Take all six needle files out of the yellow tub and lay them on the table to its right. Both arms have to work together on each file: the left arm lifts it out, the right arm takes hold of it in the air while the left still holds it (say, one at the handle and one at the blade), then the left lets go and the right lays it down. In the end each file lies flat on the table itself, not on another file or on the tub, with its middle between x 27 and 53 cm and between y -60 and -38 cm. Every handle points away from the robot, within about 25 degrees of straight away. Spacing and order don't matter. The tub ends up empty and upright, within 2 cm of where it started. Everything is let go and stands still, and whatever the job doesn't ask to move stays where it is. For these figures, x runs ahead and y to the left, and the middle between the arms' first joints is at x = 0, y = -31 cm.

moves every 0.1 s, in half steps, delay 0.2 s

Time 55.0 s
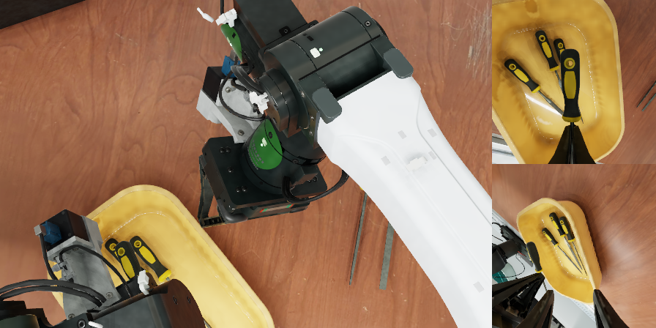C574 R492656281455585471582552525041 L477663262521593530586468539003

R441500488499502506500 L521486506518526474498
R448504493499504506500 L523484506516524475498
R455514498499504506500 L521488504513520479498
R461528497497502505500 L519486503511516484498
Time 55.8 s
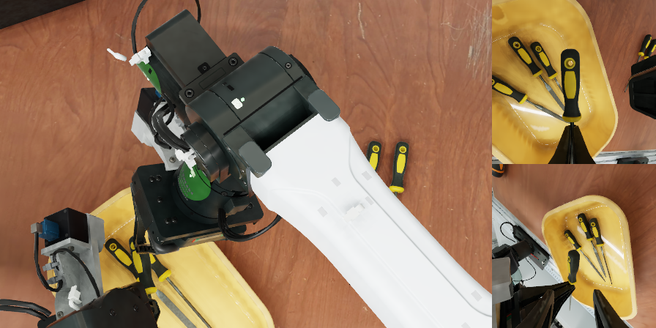C574 R479654276453584473580553526041 L478663263536587534586455522003

R479538498 L511492502504504491498
R479538498 L506492501503502493498
R484534499 L506496499
R484530501
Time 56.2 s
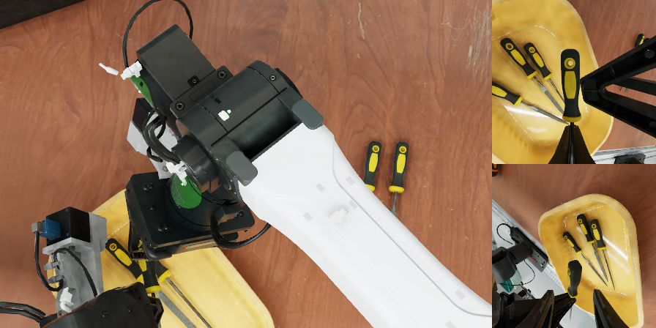C574 R478658275453584472581553525041 L479662263540585535585451520003

R486528501
R488524502
R490524500
R492522499
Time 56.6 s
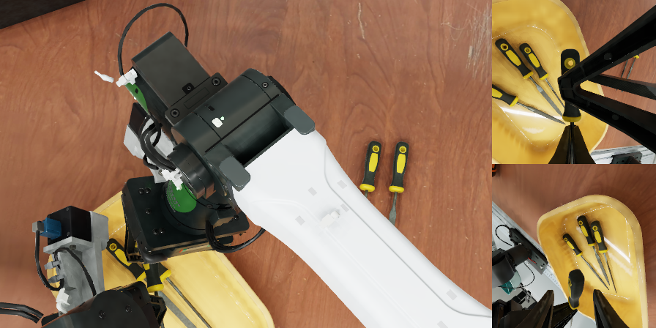C574 R477659275453584473581554525041 L480662263541584535585450520003

R492522499
R492522499
R494520499
R496516499
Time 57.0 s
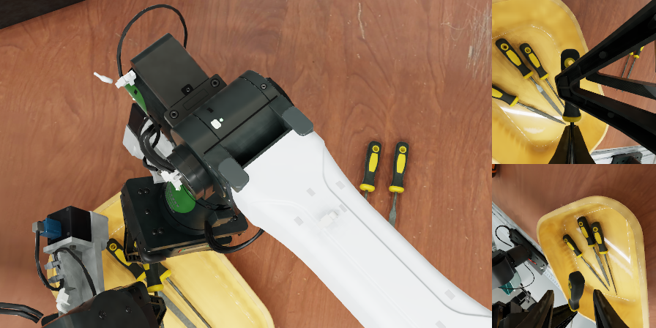C574 R476660275452584473581554525041 L480662263541584535585450520003

R498508498
hold
hold
hold
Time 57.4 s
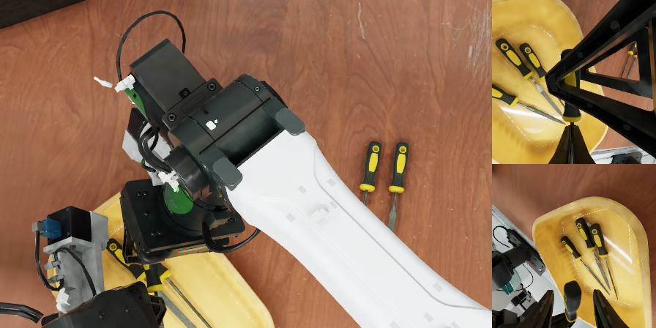C574 R476662275452583472580554524041 L480662263541584535585450520003

hold
hold
R502498502500500500460
R502496502500500500460
R502496502500500500480
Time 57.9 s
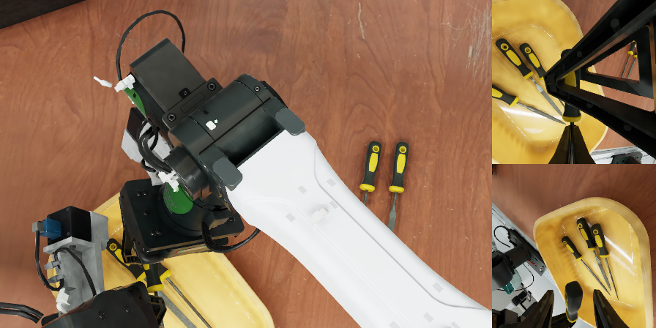C574 R476662275452583472580555524020 L480662263541584535585450520003

R502496502500500500483
R502496502500500500483
R502496502500500500483
R502496502
R502496502
R500496502 L498500500500500502518
R501496504 L498500500500500502518
R501496504 L498500500500500502514
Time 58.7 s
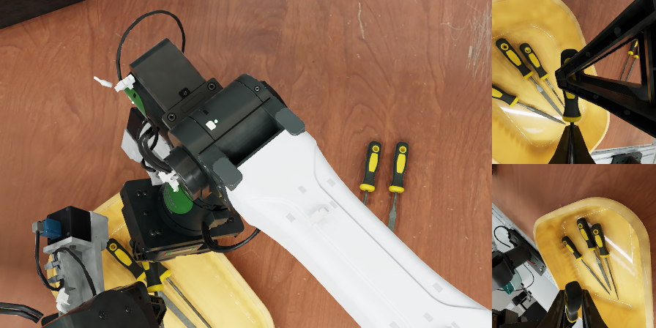C574 R476662275452583471580555524017 L480662263541584535585450520006

R501496504
hold
hold
L498490498
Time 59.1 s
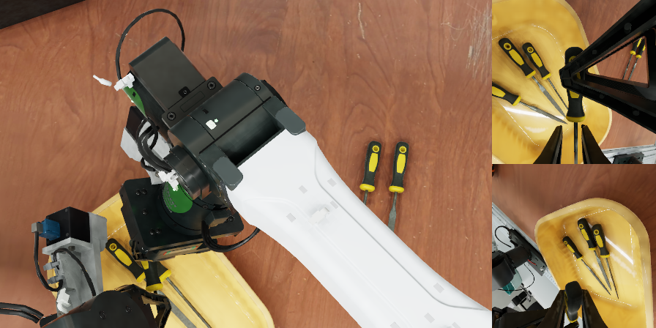C574 R475662275452583472580555524017 L479662263540585535585451520019

L495480495
R509500502500502500490 L490472492
R518500507500504500490 L490460492
R544500516500510502490 L491466496498492500500
R572500526500514502490 L494476499495488507500
